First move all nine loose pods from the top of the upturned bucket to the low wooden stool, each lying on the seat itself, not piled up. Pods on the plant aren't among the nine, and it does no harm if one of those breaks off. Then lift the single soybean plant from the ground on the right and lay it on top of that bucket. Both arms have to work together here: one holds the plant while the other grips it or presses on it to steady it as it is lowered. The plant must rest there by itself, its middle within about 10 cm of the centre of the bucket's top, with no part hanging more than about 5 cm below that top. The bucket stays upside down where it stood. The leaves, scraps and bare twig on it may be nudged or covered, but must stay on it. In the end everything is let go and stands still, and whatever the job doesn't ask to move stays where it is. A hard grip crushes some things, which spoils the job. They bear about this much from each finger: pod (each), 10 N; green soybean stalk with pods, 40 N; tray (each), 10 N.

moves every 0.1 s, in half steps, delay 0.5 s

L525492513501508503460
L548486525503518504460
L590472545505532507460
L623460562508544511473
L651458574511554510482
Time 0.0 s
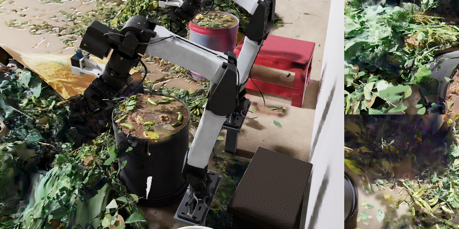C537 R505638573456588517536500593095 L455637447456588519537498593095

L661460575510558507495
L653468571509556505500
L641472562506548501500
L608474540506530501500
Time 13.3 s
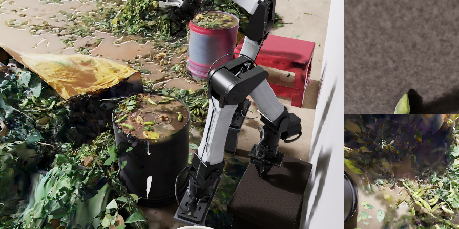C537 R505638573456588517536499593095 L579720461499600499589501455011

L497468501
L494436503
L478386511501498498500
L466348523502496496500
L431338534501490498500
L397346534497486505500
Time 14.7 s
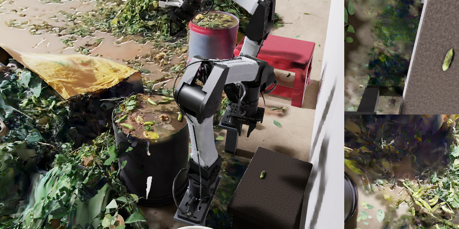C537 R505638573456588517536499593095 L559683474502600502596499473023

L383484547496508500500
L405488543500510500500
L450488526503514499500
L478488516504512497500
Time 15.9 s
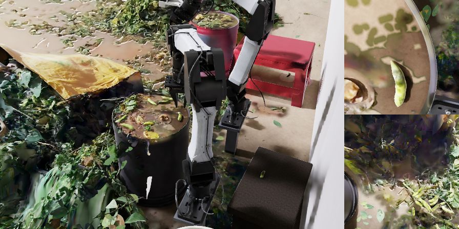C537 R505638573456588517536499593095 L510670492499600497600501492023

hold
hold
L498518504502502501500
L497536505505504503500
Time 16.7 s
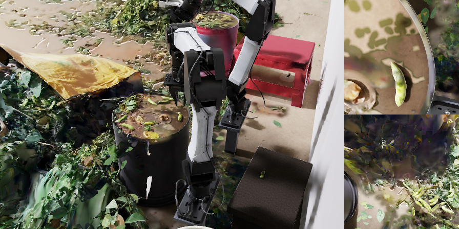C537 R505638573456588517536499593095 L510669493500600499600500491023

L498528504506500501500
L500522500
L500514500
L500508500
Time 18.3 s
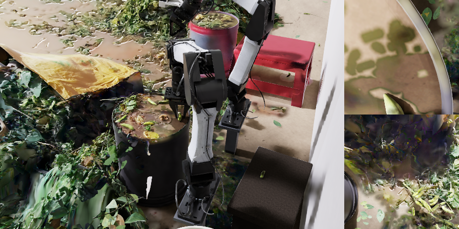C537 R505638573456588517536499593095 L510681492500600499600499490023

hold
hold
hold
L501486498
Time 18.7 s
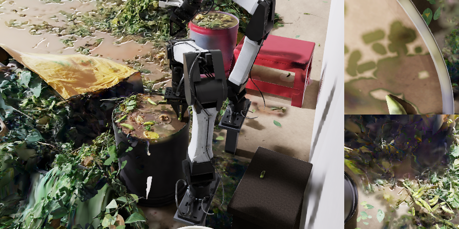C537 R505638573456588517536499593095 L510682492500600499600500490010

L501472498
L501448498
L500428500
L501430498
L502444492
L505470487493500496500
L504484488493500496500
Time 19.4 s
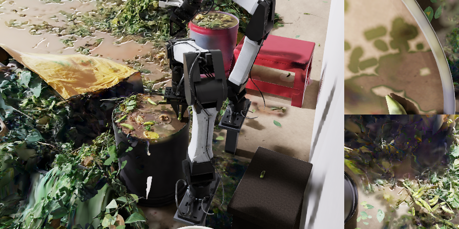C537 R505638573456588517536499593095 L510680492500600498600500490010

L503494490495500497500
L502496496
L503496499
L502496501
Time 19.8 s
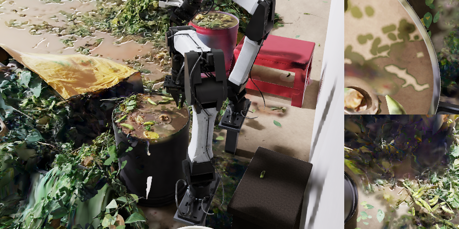C537 R505638573456588517536499593095 L510670493499600502600501490010

L502496501
L502496501
hold
hold
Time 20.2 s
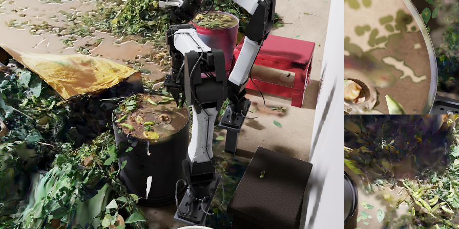C537 R505638573456588517536499593095 L510670492499600500600501490010

hold
hold
hold
hold
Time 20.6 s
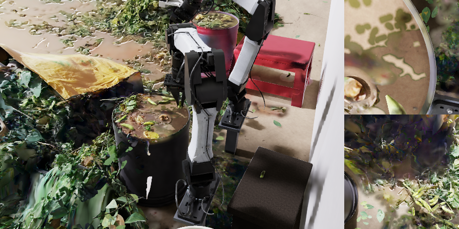C537 R505638573456588517536499593095 L510669492499600499599501490010

L529500497500502500500
L555500490
L601504479500506500500
L631508465500506500500
L653516453500506500500
L656522455500504500500
L656538457500502500500
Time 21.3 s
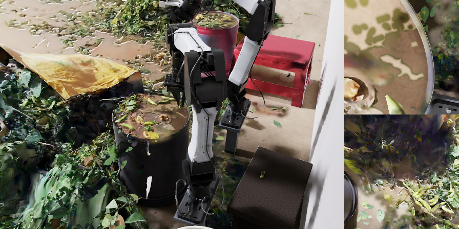C537 R505638573456588517536499593095 L513669492500600499599500488010

L654546465502500501500
L653562471503500499500
L652576478503500499500
L646592479504500500500
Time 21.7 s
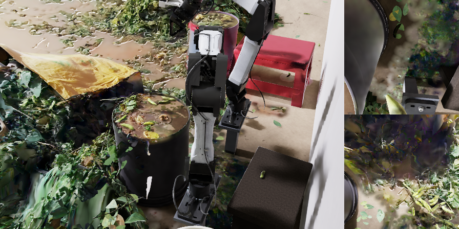C537 R505638573456588517536499593095 L534670488500600498597500475010

L643600482505502498500
L632616485506502497500
L623628490507502495500
L600636494507500495500
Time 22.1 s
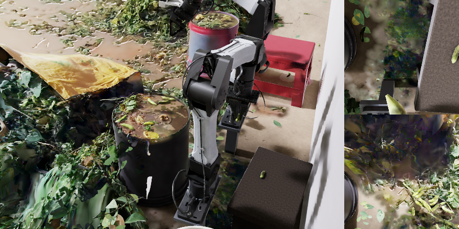C537 R505638573456588517536499593095 L560676480498600497593500463010

L583638496508500493500
L555616502508498493500
L537594506508496493500
L524566510508494493500
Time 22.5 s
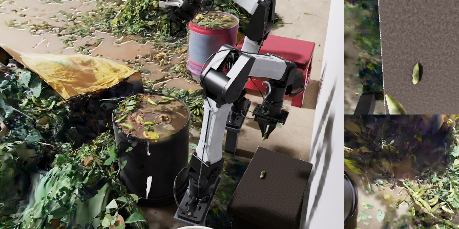C537 R505638573456588517536499593095 L582692475496600496589502455010

L514552507507494495500
L505536503506496497500
L500524500
L496516498
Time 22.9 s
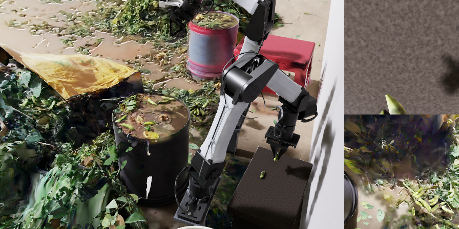C537 R505638573456588517536499593095 L594714473496600496588502452010

L495514497
L491514495
L490514493
L492510494
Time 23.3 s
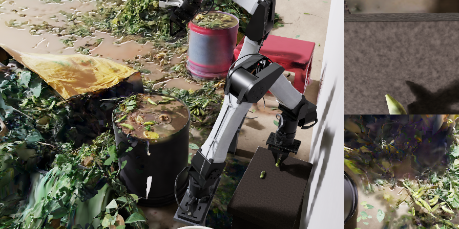C537 R505638573456588517536499593095 L596718474499600498588500453010

L496506498
L498504504
L496502503
L496502503
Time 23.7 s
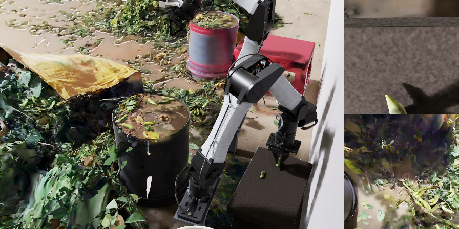C537 R505638573456588517536499593095 L596719474500600499589500454010

L497502501
hold
hold
hold
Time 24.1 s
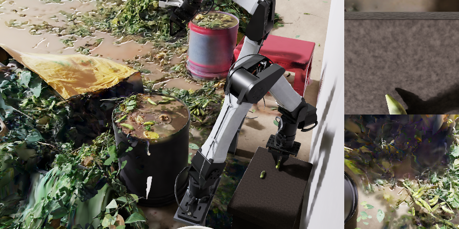C537 R505638573456588517536499593095 L596720474500600499589500454010

hold
L498498499500500500516
L498498499500500500516
L500498500500500500508
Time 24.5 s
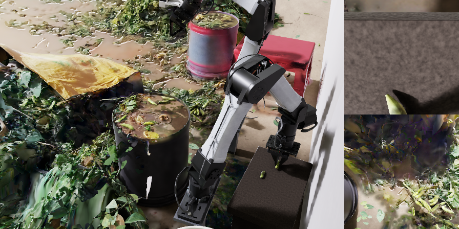C537 R505638573456588517536499593095 L596720474499600500589501454010

hold
hold
hold
L496468500
L492436503
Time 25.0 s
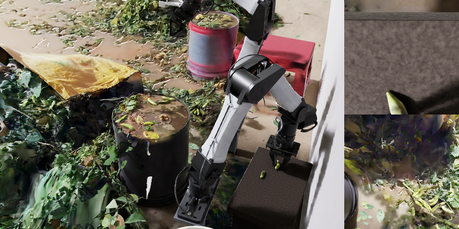C537 R505638573456588517536499593095 L596720474499600500589501454025

L466388505500490500500
L449346512502478496500
L410332516503456495500
L377344515501436498500
L351374505496422503500
L339398497492414507500
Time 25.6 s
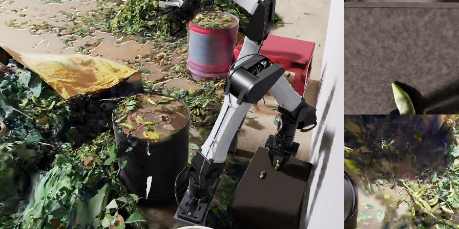C537 R505638573456588517536499593095 L594718473497600498589502455025

L337422492490410506500
L339436488490408506500
L346446485491408504500
L352452486492410503500
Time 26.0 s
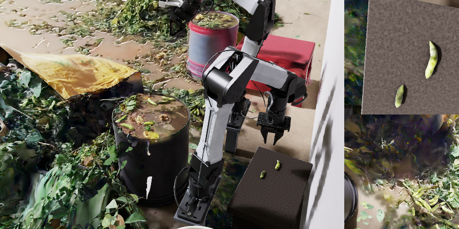C537 R505638573456588517536499593095 L583694477502600502597498475025

L354458485492410503500
L356462486493412501500
L357464489496414500500
L357462493498416499500
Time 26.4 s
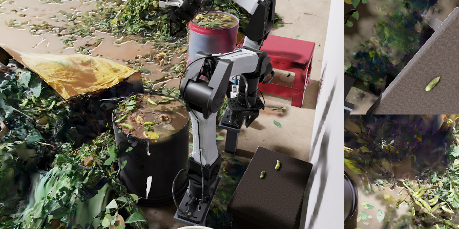C537 R505638573456588517536499593095 L555679480501600502596499529025

L351462501501416498500
L344464504503418499500
L342476508500428500500
L344482509500436500500
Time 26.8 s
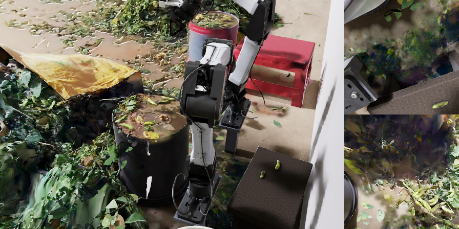C537 R505638573456588517536499593095 L531675480499600498569502572025

L369486508503456499500
L393486507502470501500
L440486507504488502500
L471486508
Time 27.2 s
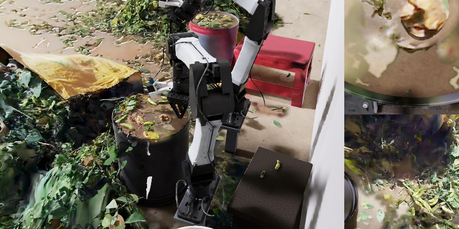C537 R505638573456588517536499593095 L508671481500600499530501595025

L492488503
L492488503
L494488503
L495488502
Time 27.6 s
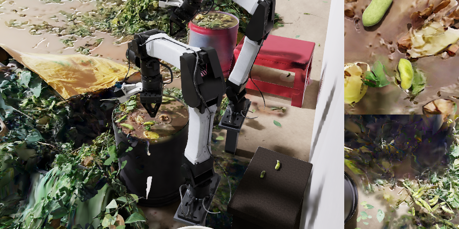C537 R505638573456588517536499593095 L487671482502600497502503600025

L496492500
L499496497
hold
hold
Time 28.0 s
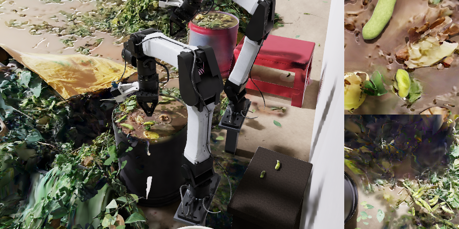C537 R505638573456588517536499593095 L485670482502600498502502600025

hold
L498516504504500502500
L493536510505500503500
L494548508
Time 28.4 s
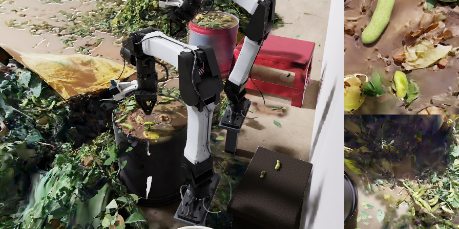C537 R505638573456588517536499593095 L484669482501600499502501600025

L495552506
L496544507
L496538507505500503500
L497532505
L500528504502500501500
L501522503
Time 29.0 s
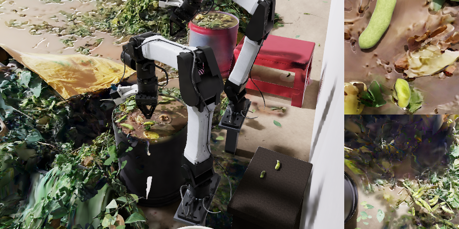C537 R505638573456588517536499593095 L484675482501600498502502600025

L500514504
L501512503
L501510503
L502510501
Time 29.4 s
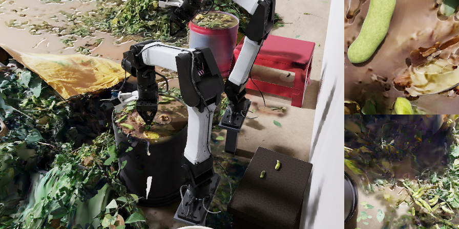C537 R505638573456588517536499593095 L484679482501600498502502600025

L502508501
L501504503
hold
hold
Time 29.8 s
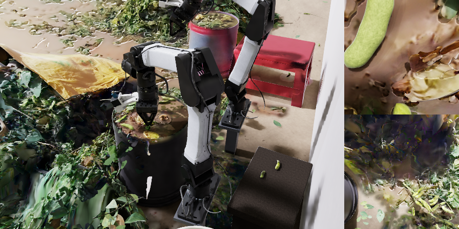C537 R505638573456588517536499593095 L484680482501600498502502600025

hold
hold
hold
L500500500500500500486
